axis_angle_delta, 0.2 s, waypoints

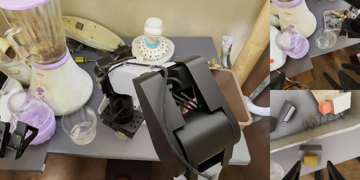R 287 2 38, 0 -1 -100, -53 -85 1, 48. L 208 227 215, 60 -24 -76, -36 -93 2, 94. Camera -57 -20 665, 62 -2 -78, -3 -100 0

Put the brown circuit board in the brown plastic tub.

right position: 0.0 -0.2 -0.1; rotation: -0.96 0.19 0.21 0.4; gripper: 4.7
left position: 0.0 0.0 0.0; rotation: 0.78 -0.55 -0.30 0.1; gripper: 9.5
